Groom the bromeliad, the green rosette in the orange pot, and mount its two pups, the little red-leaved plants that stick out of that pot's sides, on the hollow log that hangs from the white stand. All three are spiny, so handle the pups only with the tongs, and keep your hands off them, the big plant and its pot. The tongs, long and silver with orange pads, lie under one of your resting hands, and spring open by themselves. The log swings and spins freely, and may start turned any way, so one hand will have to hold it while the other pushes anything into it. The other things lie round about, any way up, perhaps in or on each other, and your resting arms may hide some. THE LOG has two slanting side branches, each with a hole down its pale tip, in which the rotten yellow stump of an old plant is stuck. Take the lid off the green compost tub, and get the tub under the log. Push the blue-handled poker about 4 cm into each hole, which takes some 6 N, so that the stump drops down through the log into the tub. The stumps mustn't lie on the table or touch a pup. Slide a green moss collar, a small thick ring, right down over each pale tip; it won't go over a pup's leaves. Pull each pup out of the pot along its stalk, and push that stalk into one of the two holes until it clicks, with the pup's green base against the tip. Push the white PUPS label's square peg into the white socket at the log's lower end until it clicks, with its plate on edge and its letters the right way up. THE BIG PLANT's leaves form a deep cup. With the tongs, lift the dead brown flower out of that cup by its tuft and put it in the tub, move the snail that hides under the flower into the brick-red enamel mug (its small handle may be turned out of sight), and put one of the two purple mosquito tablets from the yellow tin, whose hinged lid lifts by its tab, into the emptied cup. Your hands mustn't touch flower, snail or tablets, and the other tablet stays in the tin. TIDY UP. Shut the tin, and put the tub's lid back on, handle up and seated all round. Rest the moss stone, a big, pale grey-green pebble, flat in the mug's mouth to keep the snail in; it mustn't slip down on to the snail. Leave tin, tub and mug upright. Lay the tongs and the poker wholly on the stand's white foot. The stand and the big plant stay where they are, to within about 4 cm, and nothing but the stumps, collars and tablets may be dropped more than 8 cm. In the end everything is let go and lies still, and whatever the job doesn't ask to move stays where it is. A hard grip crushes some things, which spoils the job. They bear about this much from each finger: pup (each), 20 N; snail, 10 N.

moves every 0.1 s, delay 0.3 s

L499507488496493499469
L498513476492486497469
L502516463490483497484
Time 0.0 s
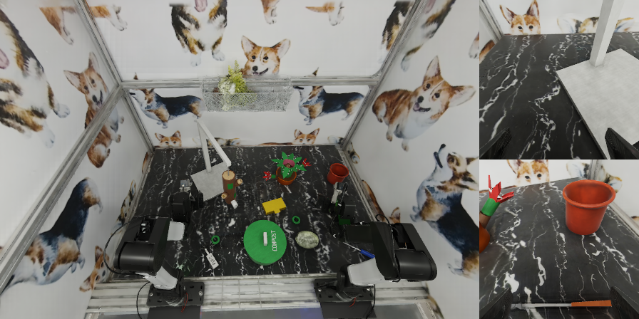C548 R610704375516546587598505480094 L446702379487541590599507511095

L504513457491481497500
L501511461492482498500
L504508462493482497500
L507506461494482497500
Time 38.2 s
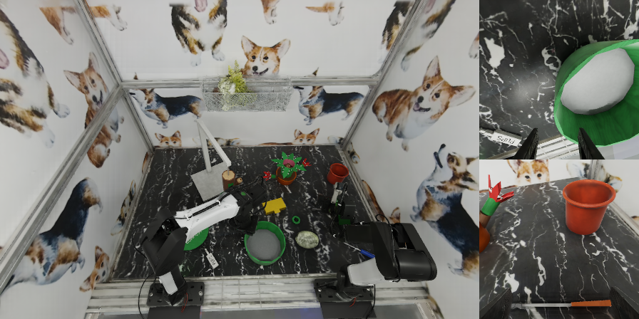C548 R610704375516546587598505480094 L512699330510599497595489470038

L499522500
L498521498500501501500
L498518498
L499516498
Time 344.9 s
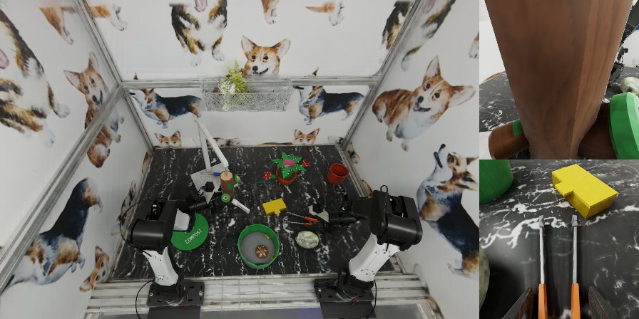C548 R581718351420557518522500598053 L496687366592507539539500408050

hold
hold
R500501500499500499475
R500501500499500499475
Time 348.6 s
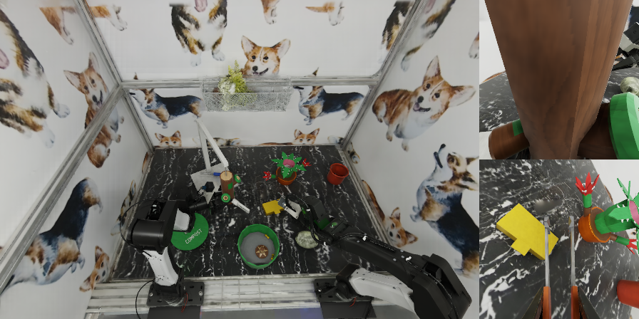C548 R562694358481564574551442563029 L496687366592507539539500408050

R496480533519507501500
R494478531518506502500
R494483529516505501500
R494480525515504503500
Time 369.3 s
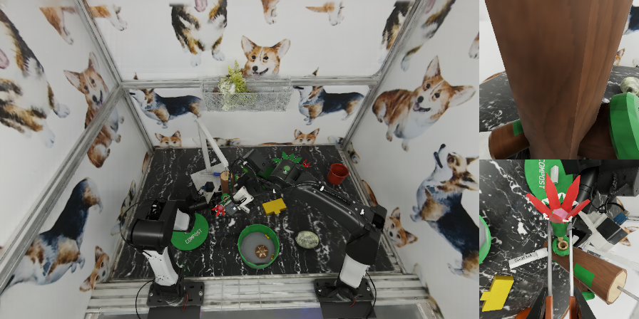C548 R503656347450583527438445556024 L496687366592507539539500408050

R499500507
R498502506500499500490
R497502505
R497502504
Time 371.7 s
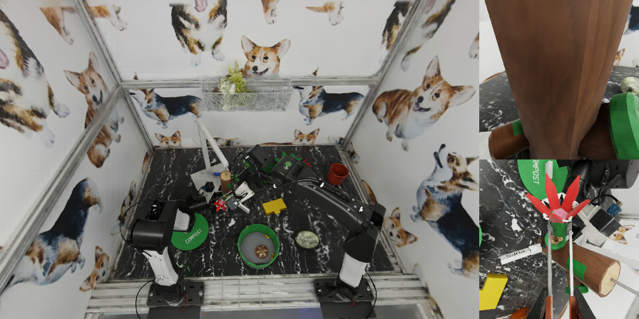C548 R504655352448581527439443555024 L496687366592507539539500408050

R505518516501502497490
R505517516501503497490
R506518517502504496490
R506520518502505495490
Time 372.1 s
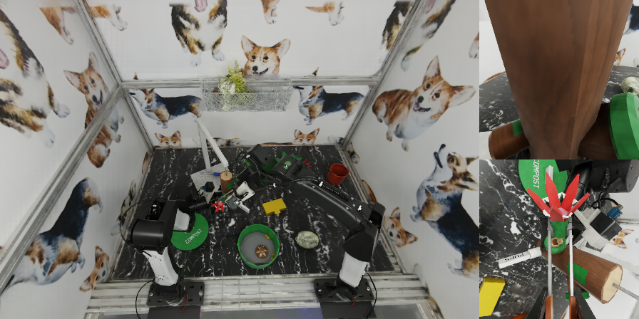C548 R503657352446580524439442554024 L495687366592507539539500408050

R507522520502505495490
R507521519502505495490
R507521519502505495490
R507521518503506494490
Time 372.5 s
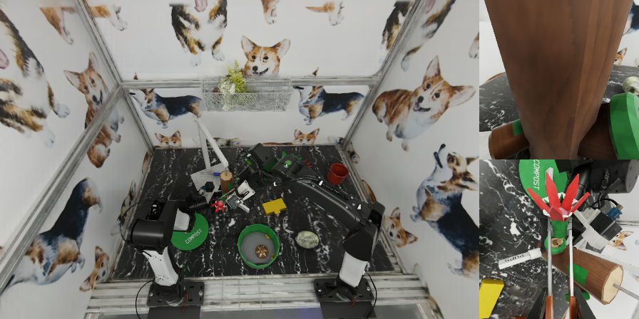C548 R503657353444580523439442554024 L495687366591507540540501408050

R506521518503506494490
R507518516503507494490
R507516514503507494490
R507515513503507494490
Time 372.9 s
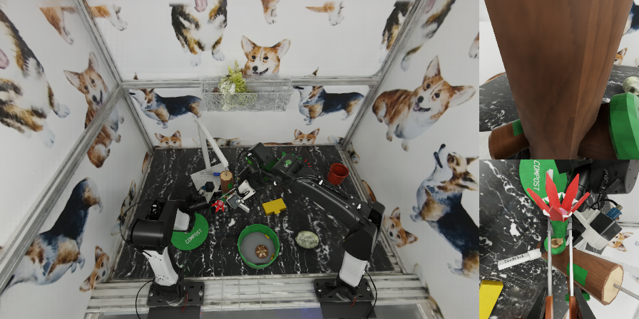C548 R503657353444580522439442554024 L495687366591507540540501408050

R508515514503507494490
R508515514503507494490
R508515514503507494490
R508515514503507494490
R508515513503507494490
R508514513503507494490
R508514513503507494490
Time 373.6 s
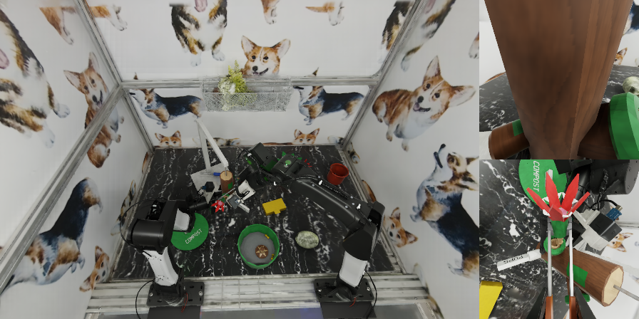C548 R503657353443579521439442554024 L495687366591507540540501408050

R508513513503507493490
R509513513503507493490
R509513513503507493490
R508513513503507493490
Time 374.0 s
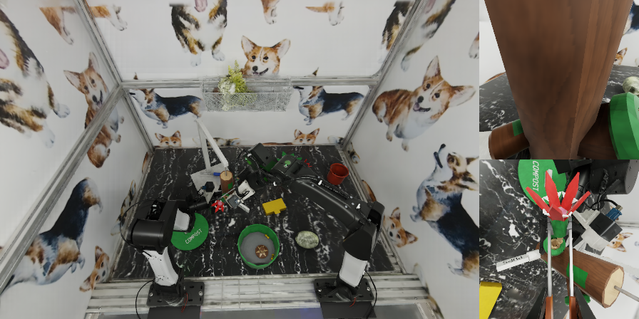C548 R502657353443579522439442554024 L495687366591507540540501408050

R509513513503507493490
R509513513503507493490
R509513513503507493490
R509513513503507493490
R508510508503507493490
R508507504503507493490
R507503500503507493490
R507500497503506494490
R509500499503506494490 L499500503
R510500500502505495490 L498500504502497501490
R510500500501505495490 L498500504502497501490
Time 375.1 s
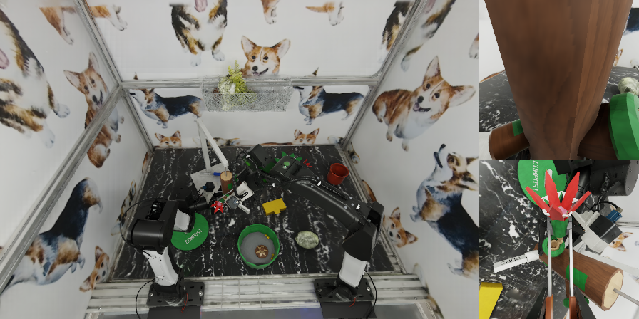C548 R502658352444580523439442554024 L496687365592507537538498407050

R510500500501504495490 L498501504502497501490
R510500500501504495490 L498501504502497501490
R510500500501504495490 L499501503502498501490
R510500500501504496490 L499501503
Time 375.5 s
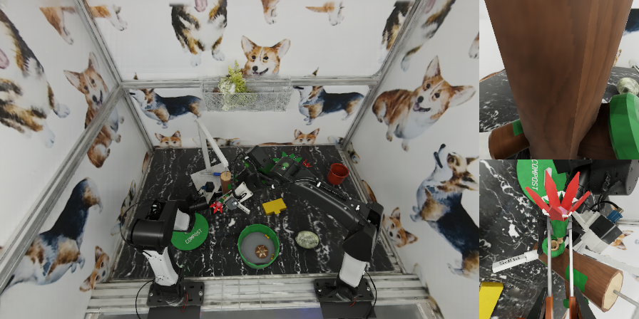C548 R501658352445580524439442554024 L496687365593507537537498407050

R509501500501503496490
R508501500500502497490
R508501499500501497490
R507501499
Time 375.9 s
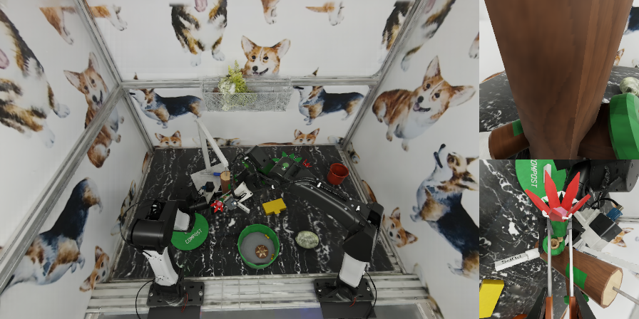C548 R502657352446580526440442555024 L496687366592507539539499408050

R506502499
R505501500
R505501500
R505501499
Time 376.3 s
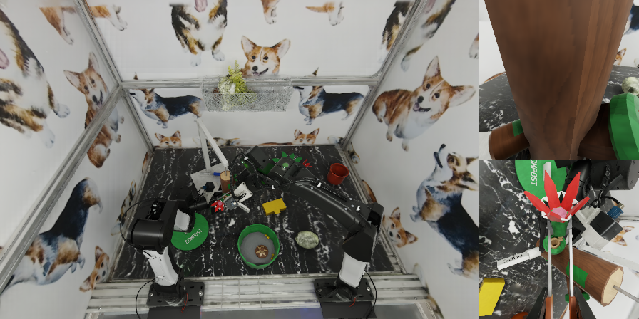C548 R502657352447581527440442555024 L496687366592507540540500408050

R504502499
R503503499
R502503499
R502503499
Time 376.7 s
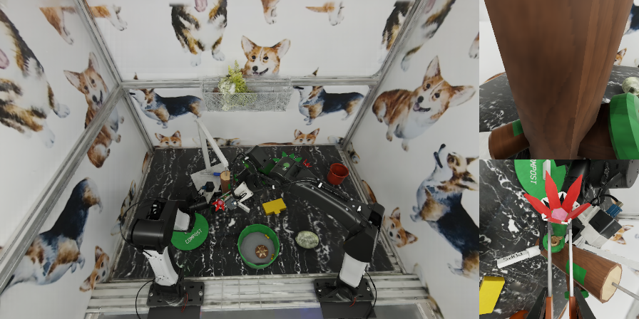C548 R503657352448580528440442555024 L496687366592507540540500408050

R502503499
R502503499
R502503499
R502503499
R502503499
R502503499
R503503497
R505504495
R507503493
R508503492
R509504493
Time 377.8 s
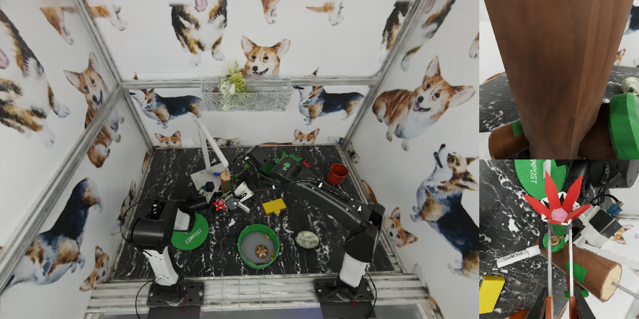C548 R503657352448580528440442555024 L496687366592507539539500408050

R510506495498500498490
R510506496498500497490
R509505496497500497490
R509505495497500497490
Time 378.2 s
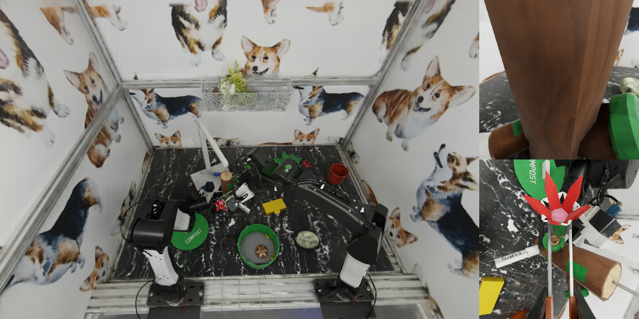C548 R503657352446579529441440554024 L496687366592507538538499408050

R509505495497500496490
R508505495498500496490
R508505495498500496490
R508505495498500496490
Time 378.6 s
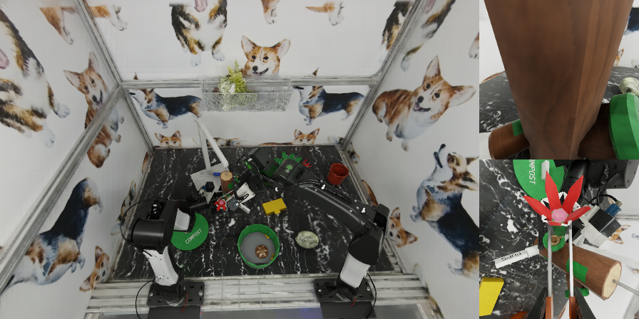C548 R503657352446579529441440554024 L496687366592507538538499408050

R508505495498500496490
R508505495498500496490
R508505495498500496490
R508505495498500497490
R508505495498500497490
R508505495498500496490
R508505495497500496490
R508505495497500496490
R509505492497500496490
R511505490498500496490
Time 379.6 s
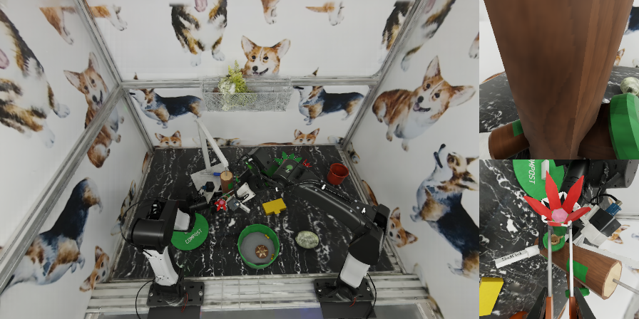C548 R504657352445579529441439554024 L496687366592507539539500408050

R513505488498500496490
R514504486498499496490
R514506488497500496490
R504504493
R502505495
R485492499501497507490 L501500497
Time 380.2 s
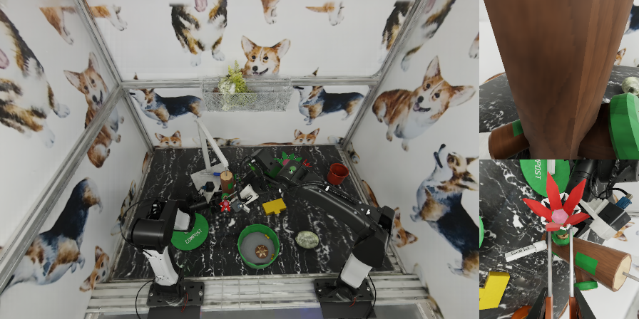C548 R507658351448580530440441555024 L496687366592507539539500408050

R467477500504494515490 L501500497
R461473500505493518490 L501500498
R458472500506493519490 L501500498
R457472501506493520490 L501500498
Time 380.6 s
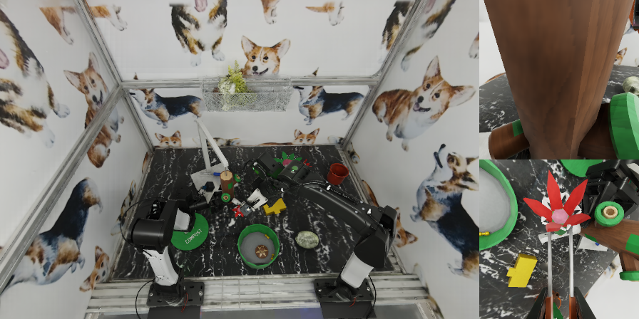C548 R519666350465590526434456562024 L495687367592507540540501408050

R458472502506493520490 L501500498
R461473503506494519490 L501500498
R468475505506496516490
R475478508505498513490
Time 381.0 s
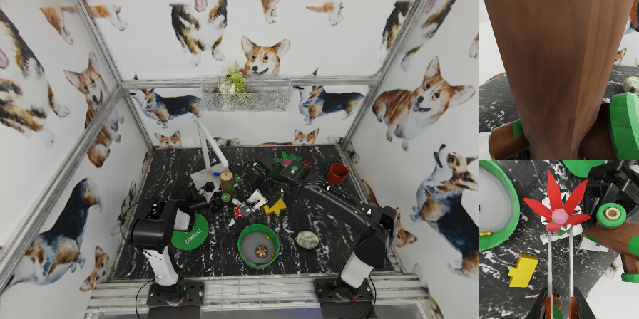C548 R518666349464590526434456561024 L495687366592507540540501408050

R482484509505499510490
R487489508504500507490
R492495507503500505490
R496498505502501503490
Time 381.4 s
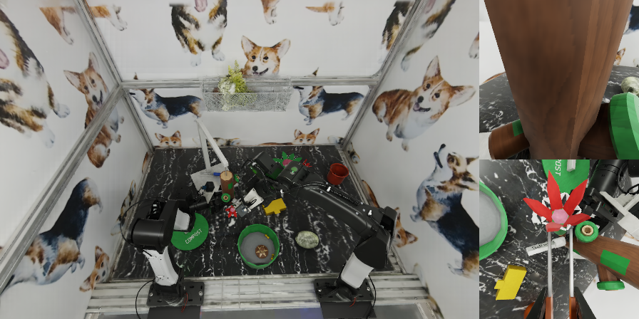C548 R512661348454585525436449557024 L496687366592507539539500408050

R498500503
R501502501
R503504500
R503504500
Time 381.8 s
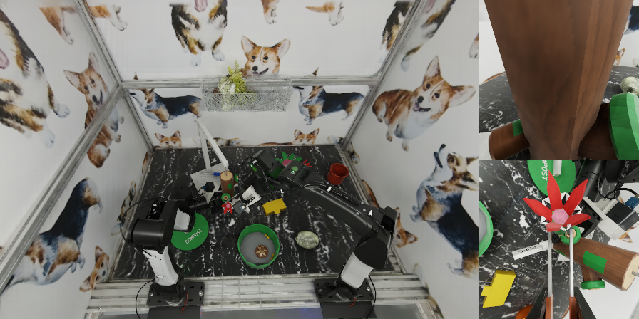C548 R509659350449581528439443555024 L496687366592507539539500408050

R503504500
R503502500
R503502500
R503501500
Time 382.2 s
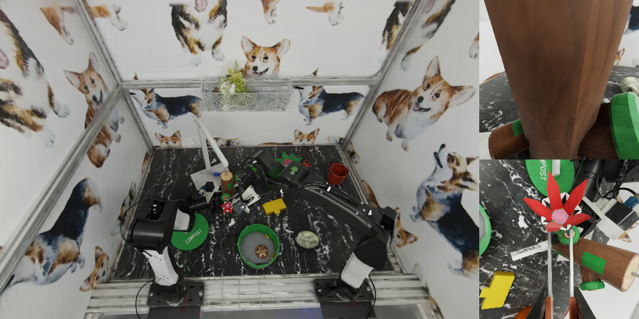C548 R509659350449581528440443555024 L496687366592507539539500408050

R503501500
R503501500
R502499500499501497490
R500498499498501497490
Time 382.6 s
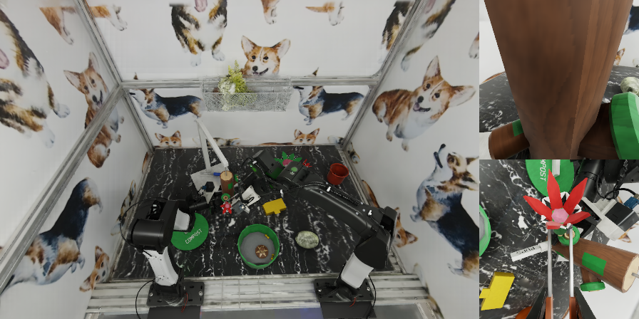C548 R509659350448581528440443555024 L496687366592507539539500408050

R498495500499501497490
R492493502
R490497505500499500490
R489501506
R491504505
R491503505
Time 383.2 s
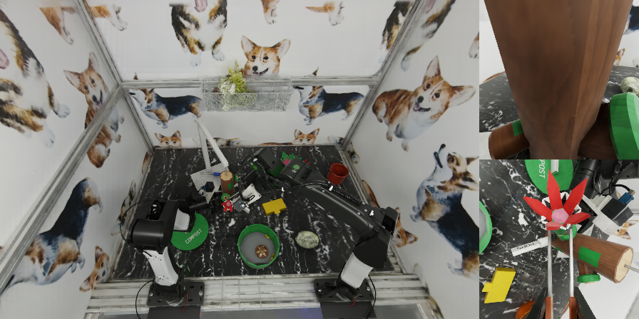C548 R509656351450581529440443556024 L496687366592507539539500408050

R493502504
R493501503
R493500503
R493501503
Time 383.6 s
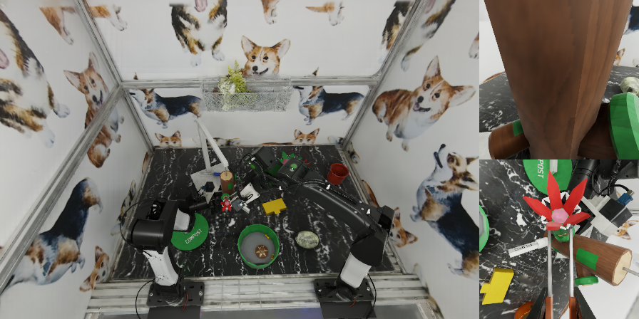C548 R508657351450582529440443556024 L496687366592507539539500408050

R495501502
R496501502
R497500502
R498500501
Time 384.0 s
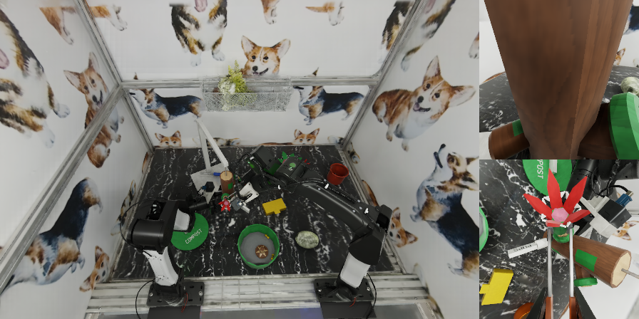C548 R508657352450582528439444556024 L496687366592507539539500408050

R498499501
R498499501
R499499502
R499499502
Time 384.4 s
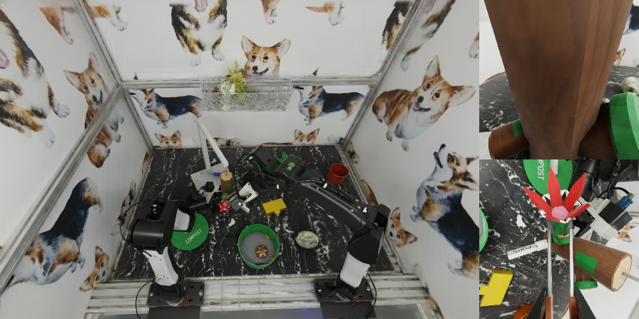C548 R507657352450582527439444556024 L496687366592507539539500408050

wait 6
R497499501
R496501500
R496502500
R496503499
R497504500
R499506501499500499490
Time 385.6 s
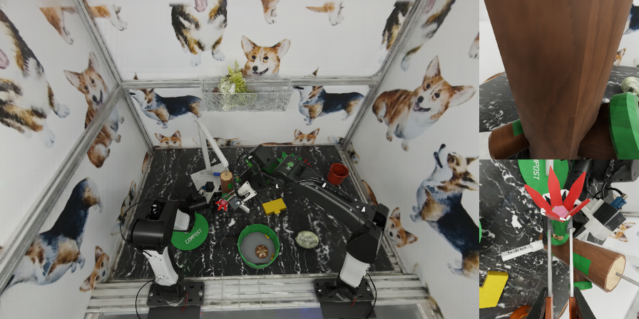C548 R505656353449581528440442555024 L496687366592507539539500408050

R501509503
R501511505
R502514507
R503517509
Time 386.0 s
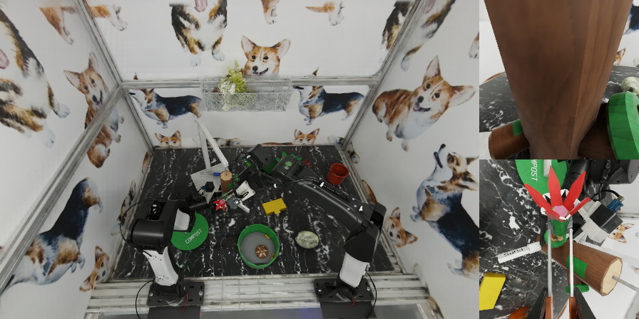C548 R504656353448581528440442555024 L496687366592507539539500408050

R505520511498500497490
R507522512498501496490
R507522512498502496490
R509523513499503495490
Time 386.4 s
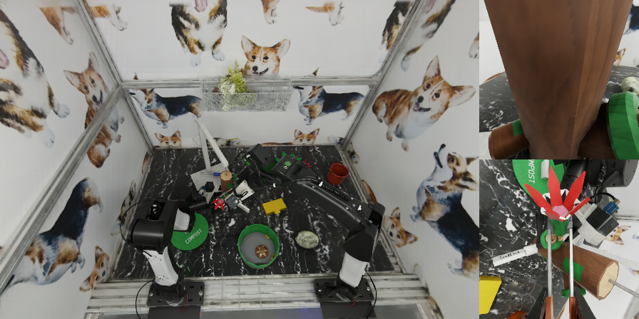C548 R503656354446579527440441554024 L496687366592507539539500408050

R510525515499503494490
R511527516499504494490
R511526516499505493490
R511526515500505493490
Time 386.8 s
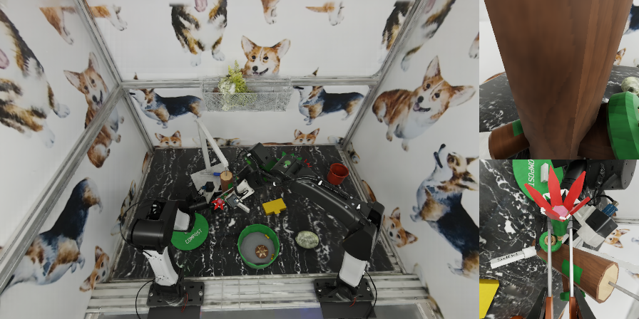C548 R502657354444579525440440553024 L495687366592507539539500408050

R512525515500505492490
R512525515500506492490
R512522513500506492490
R512520510500506492490
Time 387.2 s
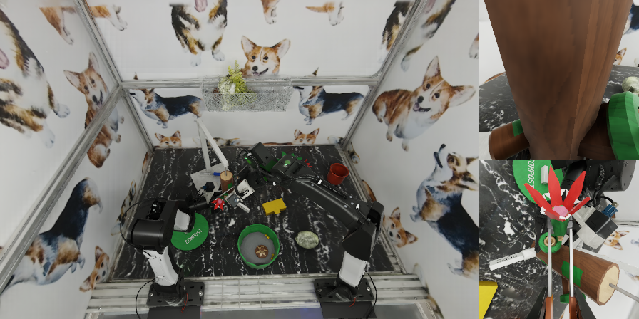C548 R502657355443578524440440552024 L495687366592507540540501408050

R512519510500506493490
R512519510500506493490
R512519510500506492490
R512519510500506492490
R513519510500506492490
R512519510500506493490
R512518509500506493490
R513517509500506493490
R513515509500506492490
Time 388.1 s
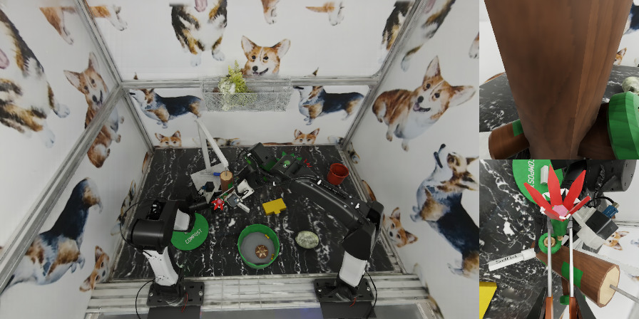C548 R502657355442578524440440552024 L495687366592507540540501408050

R513515508500506492490
R514514508500506492490
R513514508500506492490
R513514508500505493490
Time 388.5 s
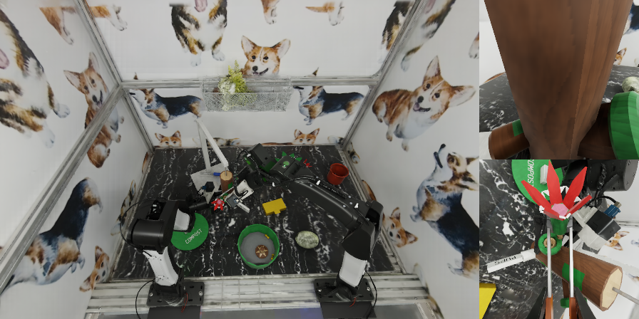C548 R501658355442578524440439552024 L495687366592507540540501408050

R513513507500505493490
R513513506500504493490
R512513506499504493490
R512512505499504493490
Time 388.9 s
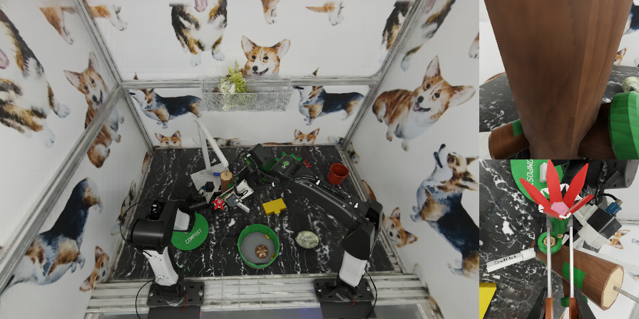C548 R502659356443578525440440553024 L495687366592507540540501408050

R512512504499504493490
R512511503499504493490
R511510503499503494490
R511510502499503494490
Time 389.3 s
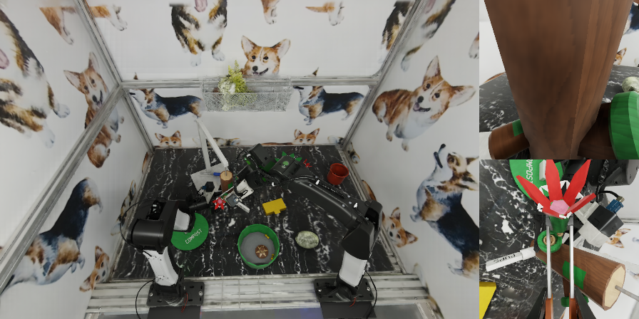C548 R502659356443578526441440553024 L495687366592507540540501408050

R511510502499503494490
R511510501499502494490
R510509501499502494490
R509508500499502495490
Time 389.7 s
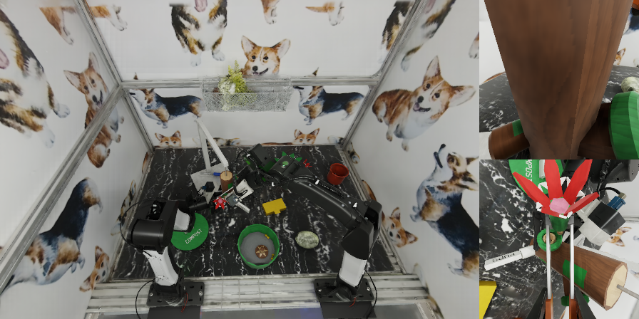C548 R502659357444579526441440554024 L496687366592507539539500408050

R508507500499501496490
R508507499498501496490
R507507497498500496490
R505505496498500497490
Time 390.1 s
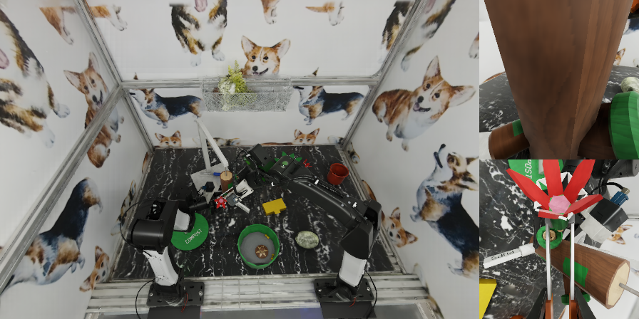C548 R503660358446579528441440554024 L496687366592507539539500408050

R504503495
R502502494
R501501495
R499499496
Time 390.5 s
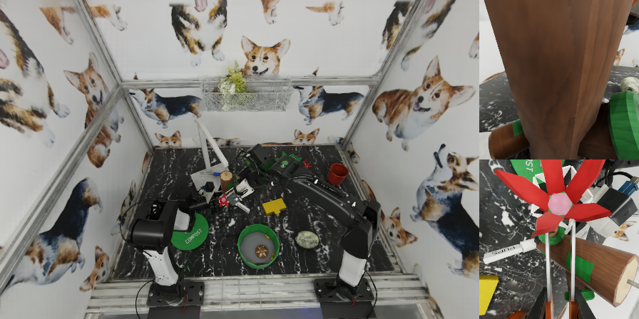C548 R504661359448580529440442555024 L496687366592507539539500408050

R499499496
R500499497
R499499497
R499499497
R500499497
R500499497
R499499497
R499496492
R499492488
R498489484
R496485480
R496484483
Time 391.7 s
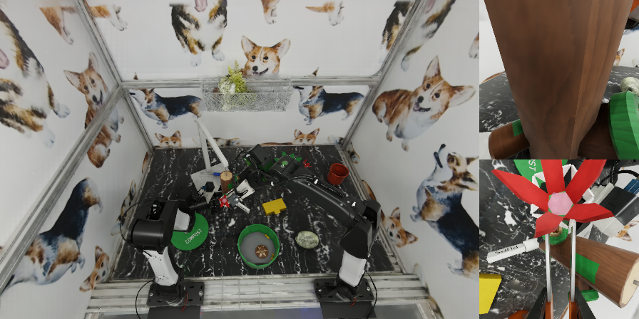C548 R504662358449581529440443556024 L496687366592507539539500408050

R487476491503498508490
R476469495504496515490
R470466495504495518490
R467465495504494519490
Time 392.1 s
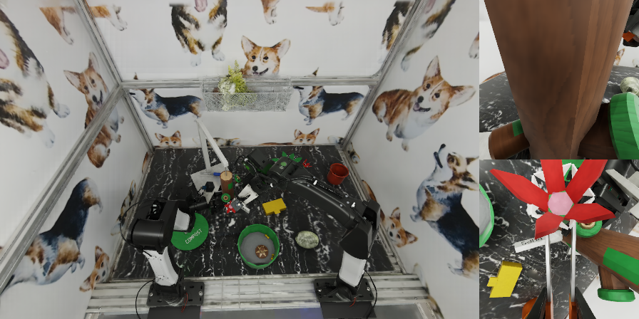C548 R511667355463589527434455560024 L496687366592507539539500408050

R467465495503494520490
R467465495503494519490
R469467496504495518490
R474471498504495516490
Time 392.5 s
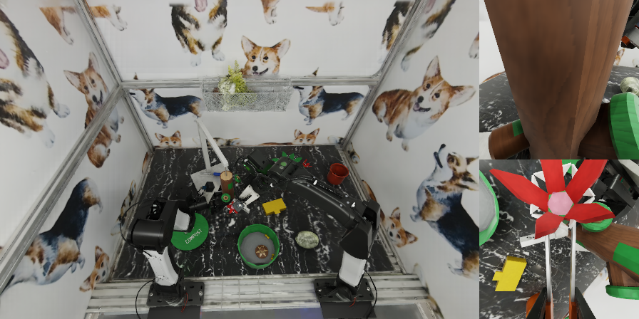C548 R513667355465590527434456560024 L496687366592507539539500408050

R482479500503497512490
R489484502503498509490
R494490503502499505490
R497495502502500503490
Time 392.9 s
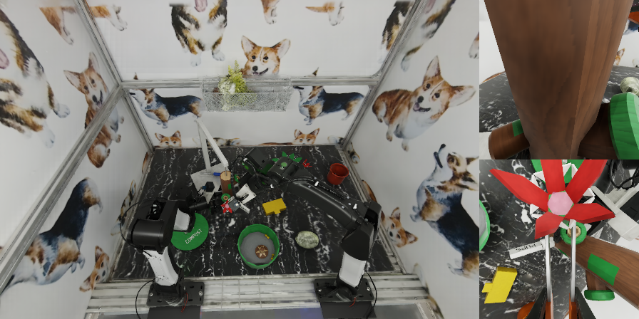C548 R507662353455585527436449558024 L496687366592507539539500408050

R500499502
R501501502
R502503501
R503504500
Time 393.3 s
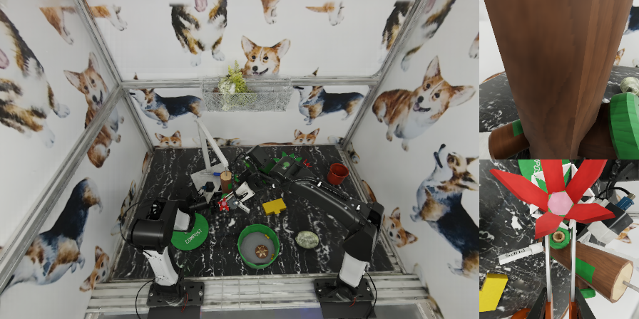C548 R504658354449582528439443556024 L496687366592507539539500408050

R503505500
R503504500
R503504500
R502503501
R502503501
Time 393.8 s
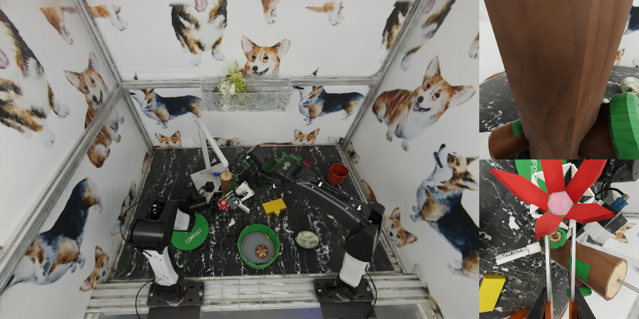C548 R504658354449581528440442555024 L496687366592507539539500408050

R502502501
R501501500
hold
hold
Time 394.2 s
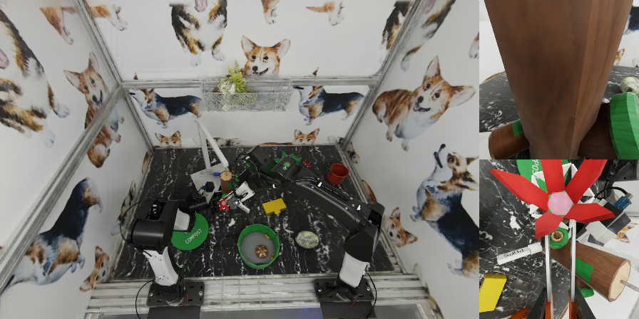C548 R504658354449581528439443556024 L496687366592507539539500408050

R503500500501503497490
R505500500503506495490
R504499498505507494490
R502496496506506494490
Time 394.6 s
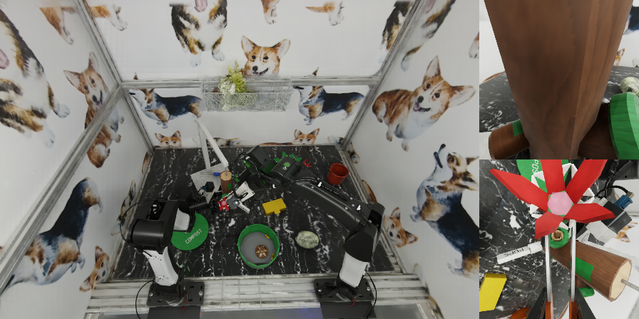C548 R504659354450581529440443556024 L496687366592507539539500408050

R500495495506506494490
R501493496506506495490
R501492497506507495490
R500492497506506495490
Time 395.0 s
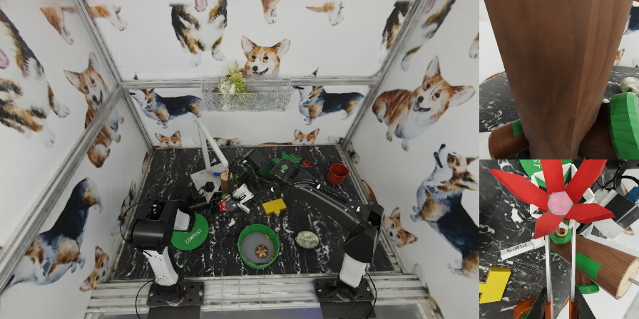C548 R505660353457583534439445557024 L496687366592507539539500408050

R500493497506506495490
R500495498506506495490
R500497498506507494490
R500497498506507494490
